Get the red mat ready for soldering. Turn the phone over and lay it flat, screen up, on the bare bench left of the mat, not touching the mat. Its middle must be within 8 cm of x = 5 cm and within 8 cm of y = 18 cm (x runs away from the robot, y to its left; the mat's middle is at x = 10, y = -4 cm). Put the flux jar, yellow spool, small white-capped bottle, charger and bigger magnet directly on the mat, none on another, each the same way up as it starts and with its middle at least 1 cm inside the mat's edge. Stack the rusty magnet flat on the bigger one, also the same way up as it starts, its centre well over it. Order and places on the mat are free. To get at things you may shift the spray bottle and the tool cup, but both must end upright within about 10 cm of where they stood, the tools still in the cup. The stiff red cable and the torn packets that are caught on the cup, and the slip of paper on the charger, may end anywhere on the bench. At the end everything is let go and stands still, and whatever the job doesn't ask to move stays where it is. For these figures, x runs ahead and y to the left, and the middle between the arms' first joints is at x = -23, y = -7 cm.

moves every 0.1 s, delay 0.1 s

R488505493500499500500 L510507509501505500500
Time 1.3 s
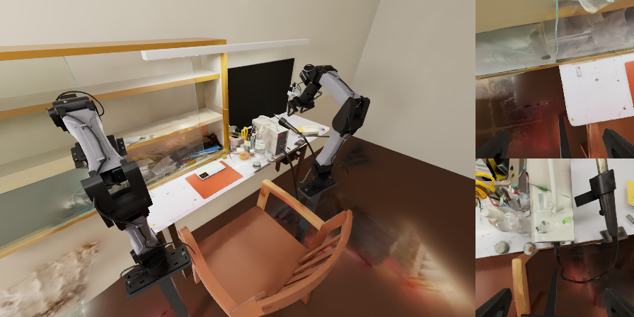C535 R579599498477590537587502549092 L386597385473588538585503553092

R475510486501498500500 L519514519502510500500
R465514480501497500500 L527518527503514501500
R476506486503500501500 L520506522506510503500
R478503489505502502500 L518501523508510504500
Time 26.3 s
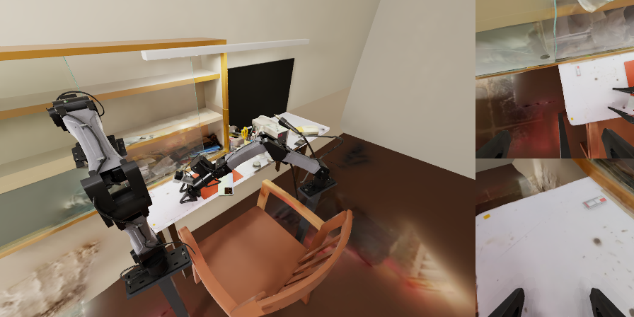C535 R432667410421558481479502598067 L387597385473589538585503553090

R499506496
R501506497
R502506498
R501504499
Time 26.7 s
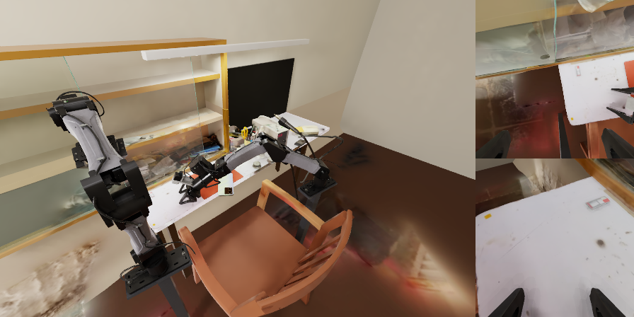C535 R432668409421559481477501597067 L387597385473589538585503553090

R500503501
hold
hold
R499498501
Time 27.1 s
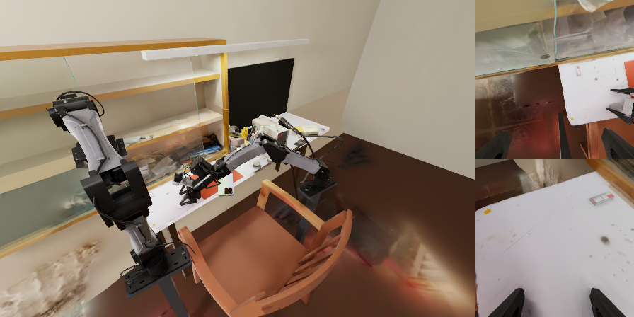C535 R432669408422560481477501597067 L387597385473589538585503553090

R499498501
R499498501
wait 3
R500484501500500502525
R500469501500500504525
R500455501499501506514
R500454501499500506500
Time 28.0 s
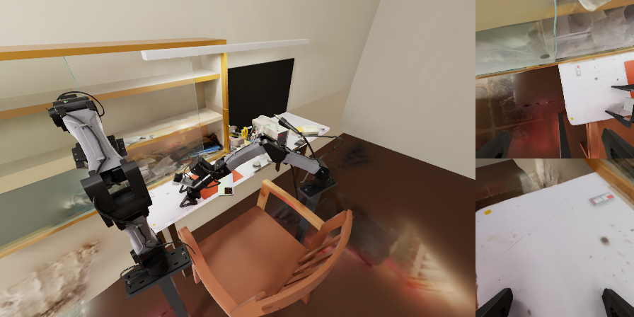C535 R432669408422560481477501597091 L387597385473589538585503553090

R500440501499501509500
R500429501499500511500
R501432501499500510500
R501442501499500509500
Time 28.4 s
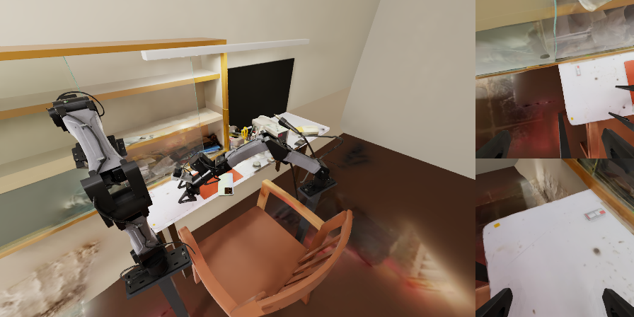C535 R431660408420556481477501597091 L387597385473589538585503553090

R502456501499500507500
R514463509500504501500 L511506508501501500500
R525463517500508497500 L523513514502503500500
R533457524500511494500 L532518520503504500500
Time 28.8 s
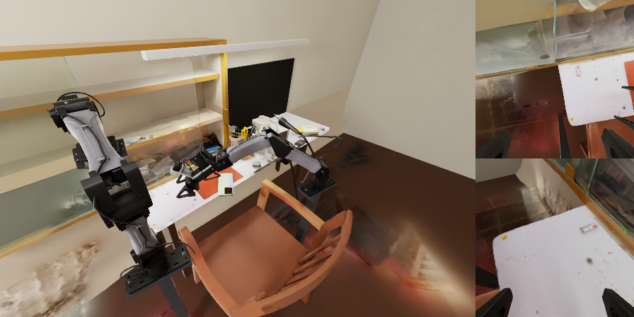C535 R432653409418555482478500598091 L388598385474589538585503552090

R525456521499510497500 L523511517503502501500
R526459522499512497500 L519510518504500501500
R531469525499513493500 L521512520504499501500
R539476530499515489500 L529518523504501501500
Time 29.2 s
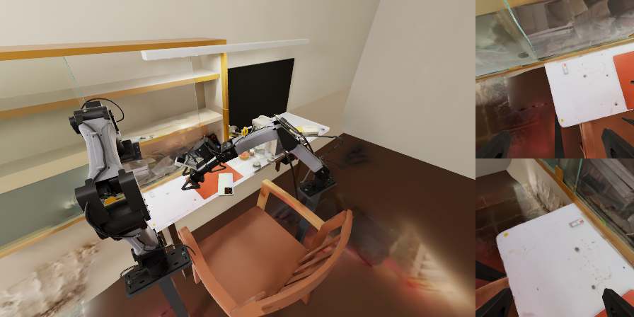C535 R439644412420559488485499599091 L398604390477588541589502546090

R531478526499512492500 L521511518504500501500
R533475528499513493500 L519509518505498501500
R536475529499514492500 L521510521506498501500
R542476532499516490500 L529515523505500501500
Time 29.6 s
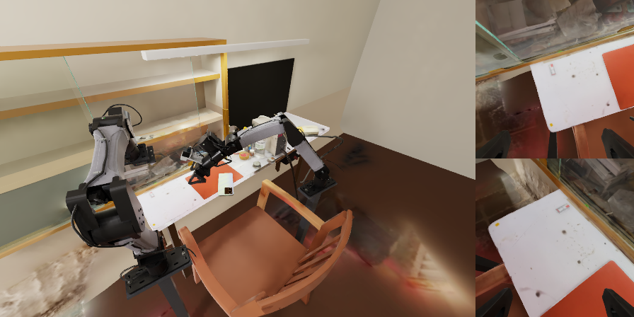C535 R447641418425566497495499600091 L406609395478587544591502542090

R534477526499513493500 L521510518504499501500
R536479527498514494500 L519509519505498501500
R540482528498514494500 L521511521506499501500
R547484532497516493500 L529516524505501501500
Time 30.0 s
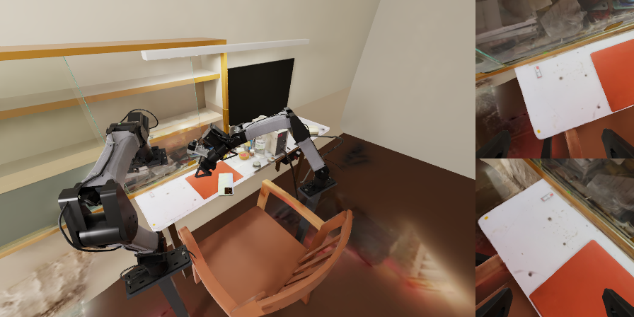C535 R455637424430572504505499600091 L415615400480586546592501539090

R537482527498514496500 L521510519505499500500
R537481527498514498500 L520509520505498501500
R539483527497515498500 L523514523505499501500
R547487530497516496500 L531520525504501501500
